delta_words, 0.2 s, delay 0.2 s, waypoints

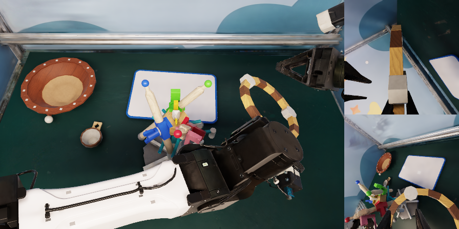R 237 375 358, -69 49 54, 72 59 37, 31. L 190 445 265, 50 40 77, -54 84 -8, 17. Camera 703, 1 84 54, 100 -1 0

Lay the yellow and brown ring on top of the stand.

R right 7 up 17 away 7 tipaway 12 ccw 5 open 1 L left 5 up 5 tipaway 0 close 17
